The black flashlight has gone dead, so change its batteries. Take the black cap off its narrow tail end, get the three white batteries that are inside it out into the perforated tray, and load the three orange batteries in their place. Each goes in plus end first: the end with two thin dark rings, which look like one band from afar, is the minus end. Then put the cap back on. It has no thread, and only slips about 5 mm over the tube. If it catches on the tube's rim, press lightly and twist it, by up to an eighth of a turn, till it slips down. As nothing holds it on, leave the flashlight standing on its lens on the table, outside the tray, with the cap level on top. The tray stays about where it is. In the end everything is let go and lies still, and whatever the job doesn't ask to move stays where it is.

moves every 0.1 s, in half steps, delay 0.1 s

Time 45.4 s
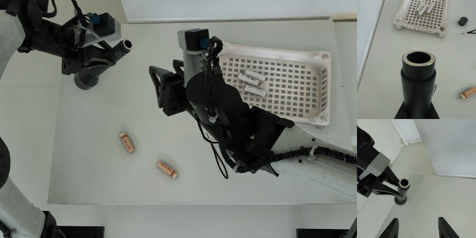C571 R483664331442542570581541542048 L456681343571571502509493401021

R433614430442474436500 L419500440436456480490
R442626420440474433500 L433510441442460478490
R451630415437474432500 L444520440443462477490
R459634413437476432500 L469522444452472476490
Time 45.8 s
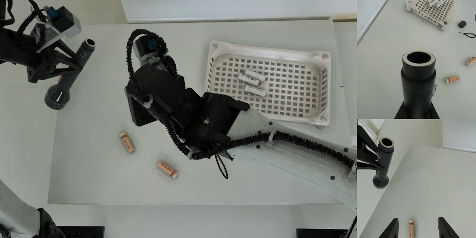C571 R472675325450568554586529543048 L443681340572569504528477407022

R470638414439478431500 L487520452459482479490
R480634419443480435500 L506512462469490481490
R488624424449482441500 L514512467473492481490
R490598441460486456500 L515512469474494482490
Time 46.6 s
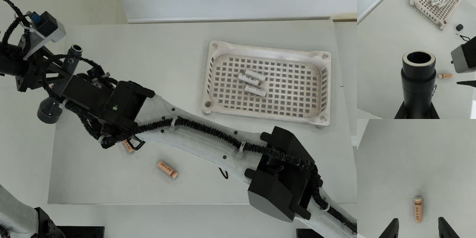C571 R461698313479595522587508548048 L439682335576565503534465413022

R499528478489496492500 L508510482483496489490
R497528479489496492500 L504508491487498493490
R497532479489496492500 L502506495494500497490
R496528481490496494500
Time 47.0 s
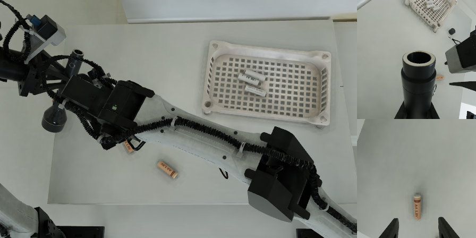C571 R462699312480596521587508548048 L440683333579562500534457416022

R499520487493498495500
R501506493
hold
R498496501
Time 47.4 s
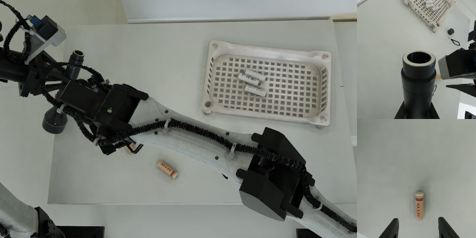C571 R462702310483597516587507549048 L440683333579561499534456417022

hold
hold
hold
hold
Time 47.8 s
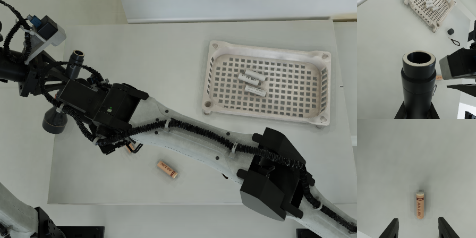C571 R461701310482597516587508549048 L440683333579561499534456417022

hold
R497510506501500502500
R493518513502502503500
R493536516
R493556516
R495566516
R496564518
R496550518
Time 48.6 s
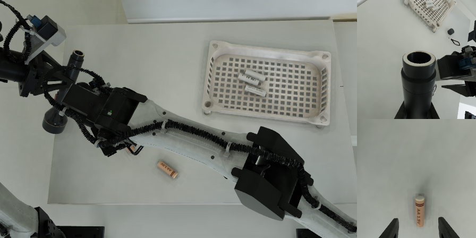C571 R462709310484597516587507549048 L440683333579561499534456417022

R495538519
R495528516
R497522515502502503500
R499518514
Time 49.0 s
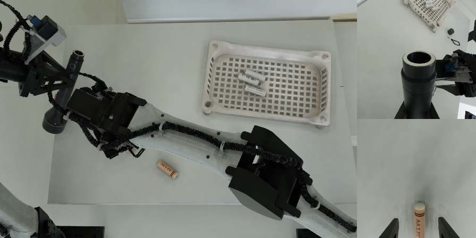C571 R461712310483597516587507549048 L440683333579561499533456417022

R499514514
R499514514501502502491
R500512516501502502491
R500512516501502502482
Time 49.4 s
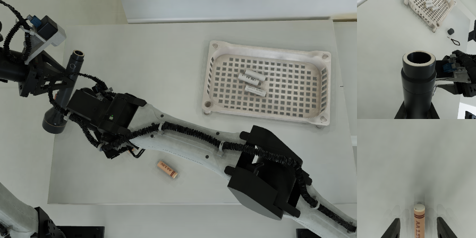C571 R461713310483597516587507549042 L440683333579561499533456417022

R498508513502502503482
R499504510502500503482
R502504508501500502484
R505500504500500500486
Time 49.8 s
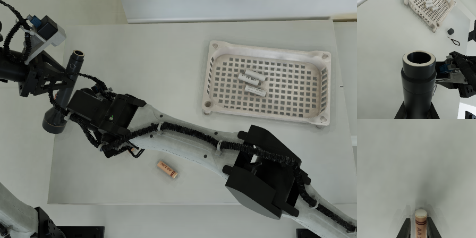C571 R460714311482597517587508549016 L440683333579561499533456417022

R504498503500500500490
R503498501500500500490
R502498499500500500495
R502498499500500500495
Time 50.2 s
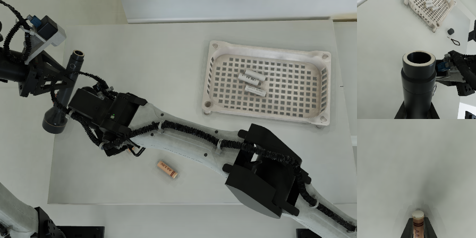C571 R460714311482597517587508548013 L440683333579561499533456417022

R502498499500500500495
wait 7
R503488498
R504478500
R501454513506508506490
R496430530511514515490
R501404564520530532490
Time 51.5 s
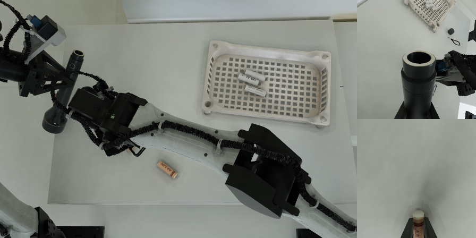C571 R461714311482597517587508548013 L440683333579561499533456417022

R503380597529546548490
R507358620537558562490
R499346633543564570490
R493346627541566573490
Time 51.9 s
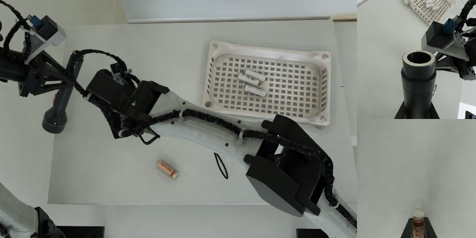C571 R465705325470590531593521529012 L440683333579561499533456417022

R487348620539566574490
R475344612536566576490
R470336606534566577490
R460326596533564580490
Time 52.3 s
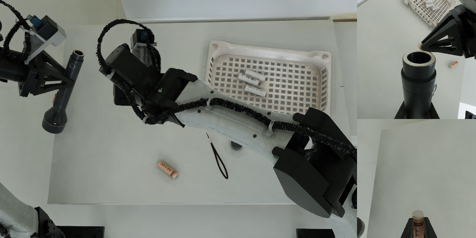C571 R465694339460577549591542509012 L440683333579561499533456417022

R455316587532564583490
R448304579533560584490
R443306575533556584490
R450354553527544570490
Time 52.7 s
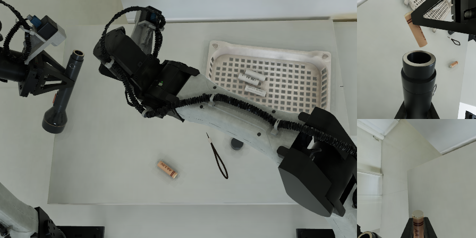C571 R459675351454557568573568492012 L440683333579561499533456417022

R452408529520534553490
R457462501512520530490
R460484486509512520490
R466478485509508516490
